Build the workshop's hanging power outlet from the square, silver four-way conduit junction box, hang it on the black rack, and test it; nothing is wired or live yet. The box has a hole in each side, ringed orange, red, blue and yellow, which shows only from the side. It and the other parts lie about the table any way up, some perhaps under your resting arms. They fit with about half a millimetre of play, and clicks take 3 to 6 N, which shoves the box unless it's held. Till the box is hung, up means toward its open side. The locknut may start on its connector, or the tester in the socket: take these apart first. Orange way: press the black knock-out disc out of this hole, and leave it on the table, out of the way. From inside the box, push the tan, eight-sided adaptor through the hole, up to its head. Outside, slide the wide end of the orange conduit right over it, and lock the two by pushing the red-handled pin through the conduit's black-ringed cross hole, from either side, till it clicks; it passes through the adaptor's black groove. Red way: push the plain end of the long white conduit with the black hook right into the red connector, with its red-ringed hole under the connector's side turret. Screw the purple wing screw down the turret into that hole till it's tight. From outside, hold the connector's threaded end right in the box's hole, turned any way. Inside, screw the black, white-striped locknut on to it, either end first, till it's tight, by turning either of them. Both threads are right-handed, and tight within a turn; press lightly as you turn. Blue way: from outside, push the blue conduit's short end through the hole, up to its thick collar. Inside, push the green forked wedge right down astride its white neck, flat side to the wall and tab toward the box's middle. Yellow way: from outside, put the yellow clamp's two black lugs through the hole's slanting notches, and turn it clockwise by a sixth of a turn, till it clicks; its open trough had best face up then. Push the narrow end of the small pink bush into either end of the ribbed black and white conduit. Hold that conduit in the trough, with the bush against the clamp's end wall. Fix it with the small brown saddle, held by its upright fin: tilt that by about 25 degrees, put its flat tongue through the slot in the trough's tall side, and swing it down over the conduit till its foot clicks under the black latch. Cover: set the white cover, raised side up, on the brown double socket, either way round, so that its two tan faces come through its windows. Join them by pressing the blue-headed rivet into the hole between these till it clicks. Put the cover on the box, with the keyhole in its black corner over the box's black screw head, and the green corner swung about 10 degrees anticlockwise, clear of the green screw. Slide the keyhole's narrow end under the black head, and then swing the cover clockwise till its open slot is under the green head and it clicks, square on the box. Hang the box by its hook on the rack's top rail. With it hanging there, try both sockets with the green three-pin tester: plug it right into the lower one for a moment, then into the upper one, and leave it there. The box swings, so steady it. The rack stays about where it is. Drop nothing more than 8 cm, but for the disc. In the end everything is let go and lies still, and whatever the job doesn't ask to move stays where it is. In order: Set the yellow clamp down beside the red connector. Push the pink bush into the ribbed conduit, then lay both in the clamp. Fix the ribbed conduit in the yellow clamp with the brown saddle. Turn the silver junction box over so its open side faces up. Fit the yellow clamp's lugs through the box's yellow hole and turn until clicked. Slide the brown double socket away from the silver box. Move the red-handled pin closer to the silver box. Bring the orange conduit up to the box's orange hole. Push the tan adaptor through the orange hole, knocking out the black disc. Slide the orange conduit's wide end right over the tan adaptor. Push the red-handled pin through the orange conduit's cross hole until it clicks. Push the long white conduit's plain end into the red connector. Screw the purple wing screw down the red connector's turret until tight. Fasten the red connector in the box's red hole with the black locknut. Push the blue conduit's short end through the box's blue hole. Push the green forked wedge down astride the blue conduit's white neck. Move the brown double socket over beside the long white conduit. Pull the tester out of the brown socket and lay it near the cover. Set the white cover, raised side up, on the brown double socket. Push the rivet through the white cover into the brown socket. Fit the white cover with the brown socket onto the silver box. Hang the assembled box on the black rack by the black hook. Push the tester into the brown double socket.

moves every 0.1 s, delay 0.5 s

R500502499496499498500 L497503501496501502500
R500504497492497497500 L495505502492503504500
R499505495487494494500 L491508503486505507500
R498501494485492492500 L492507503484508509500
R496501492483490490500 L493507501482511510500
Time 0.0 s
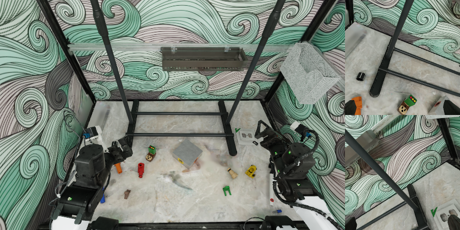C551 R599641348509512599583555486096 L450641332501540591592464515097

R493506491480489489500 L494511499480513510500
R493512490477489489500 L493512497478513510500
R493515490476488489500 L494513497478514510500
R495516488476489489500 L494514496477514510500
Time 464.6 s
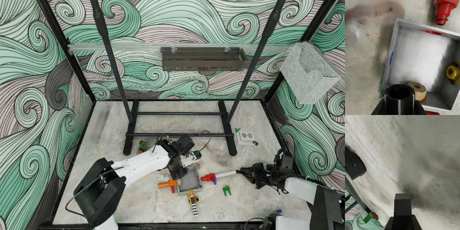C551 R588706328451573549518563424014 L513694321521597508540499408029

R498495503503499502490 L517494499502506497490
R499496503502499501490 L514495501502505497490
R500496503 L513497502502504497490
R500497502 L514499502502504497490
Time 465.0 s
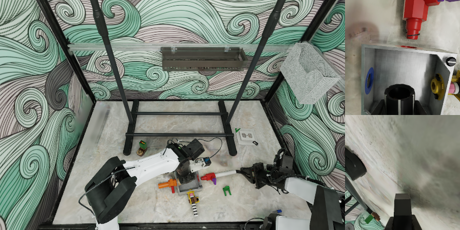C551 R588706328451572549517563424014 L521697317522597505529498404029

R501497502 L515500502502504497490
R501498502 L515499502502503497490
R501498502 L514498503502503497490
R500499502 L512496503502503497490
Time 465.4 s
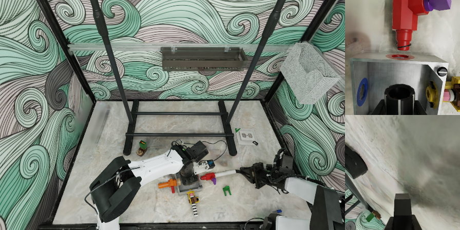C551 R588706328450571549516563424014 L524698316522597504525499403029

R501499502 L511494503502503497490
R501499502 L510492503502503497490
R501499502 L510492502502502497490
R501499502 L509492502501503497490
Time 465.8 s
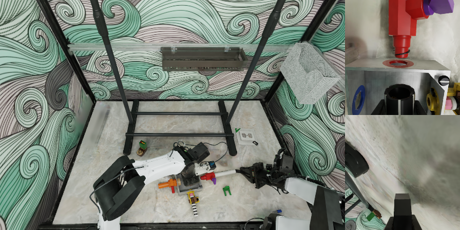C551 R588705328449571549516564425014 L526700316522597504524499403029

L509492502501502498490
L508493502501502498490
L504497500
L500500498
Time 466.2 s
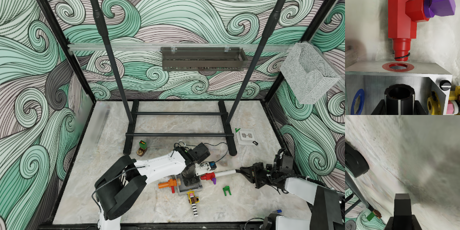C551 R588705328449571549516564425014 L526701316523597504524499403029

L498501498
L498501499
L498501499
L498501499
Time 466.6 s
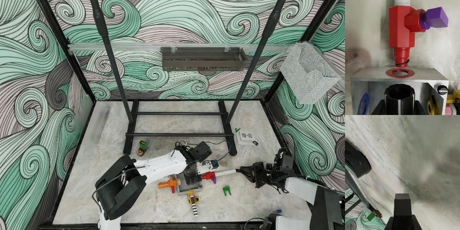C551 R588705328450571550516564425014 L529699317525597506523500403029

L498501499
L498501499
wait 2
R498501500
R496502500
R494502500
R493503500
R495504498
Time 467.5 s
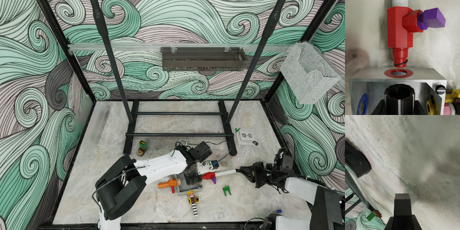C551 R588705328450571550517564425014 L529699317525597505522499402029

R498504497
R499505496
R499505495
R499505495
R499505495
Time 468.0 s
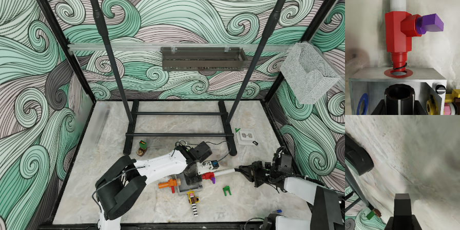C551 R586704329449570550518565427014 L529699317525597505522499402029

R499504495
R500503497
hold
hold
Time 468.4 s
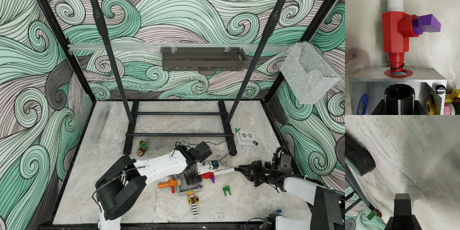C551 R586704330449570550518565426014 L529699317525597505522499402029

hold
hold
hold
R499499499
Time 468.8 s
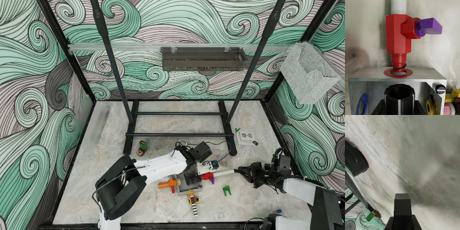C551 R586706328450571549517564425014 L529699317525597505522499402029

R498499498
R497498497
R497499497500501500490
R496500496499501501490 L502499501500500499490
R495501495498500502490 L505498501501500498490
R495501496498499503490 L507497502501500497490
R494501496498499503490 L508496503502501496490
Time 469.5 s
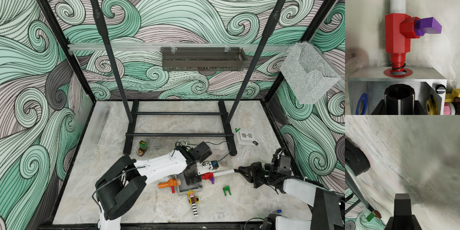C551 R586705328450571550517565426014 L529699317525597505522499402029

R491497497499498506490 L509496503502501496490
R488494498500498508490 L509496502501501496490
R493494501501500506490 L508497499500501497490
R499494505501501504490 L507497495499502497490
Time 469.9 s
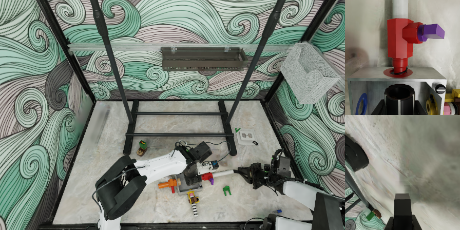C551 R585705327450571550516565426014 L529699317525597505522499402029

R502497504501501501490 L506497497499502498490
R504501502500501498490 L506497498
R501504498499499498490 L505497503501500498490
R500507494498498497490 L504496508503499498490
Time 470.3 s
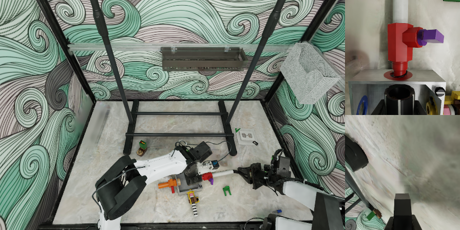C551 R584705327450570550516564425014 L530699317526596505522499402029

R495506491497496500490 L504496511504499498490
R491505489496495502490 L504495514506498498490
R489501491497495505490 L505495513505498498490
R486497492498495507490 L505495511505499498490
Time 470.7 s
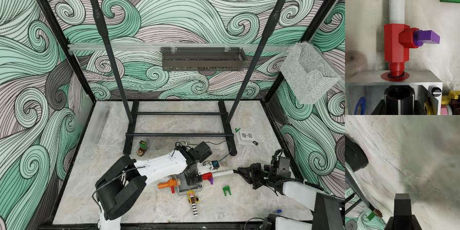C551 R585705327450570550515564425014 L530699316527596504521498402029

R488497494499496506490 L505496507504499498490
R489498496499497505490 L504497504503500499490
R490498497499498504490 L502498502502500500490
R491499498500498502490 L500499501501500500490
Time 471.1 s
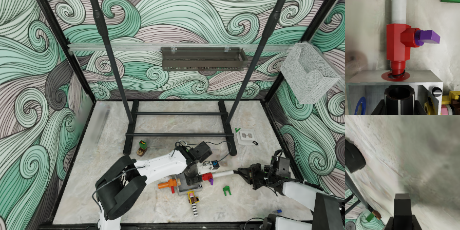C551 R585706327451571550516564425014 L530699317527596504521498402029

R495499499500500502490 L500499501
R499499500500501501490 L499500501501500500490
R502500501 L499499502501500501490
R502500501 L500498503
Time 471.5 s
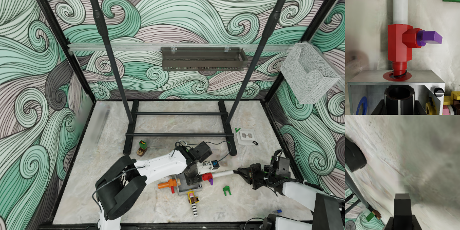C551 R584705327450571550516564425014 L529699317526596505522499402029

L501498503
L501498503
L501498503
L501497503
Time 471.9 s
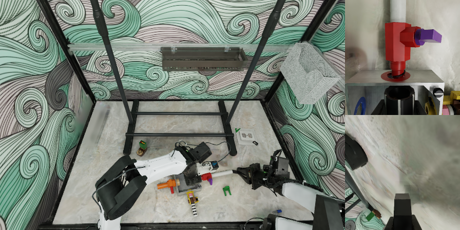C551 R584705327450571551516565426014 L529700316525597504522499402029

L501498503
L502498503
L502497503
R499498501 L502498502
R499498502 L502499501
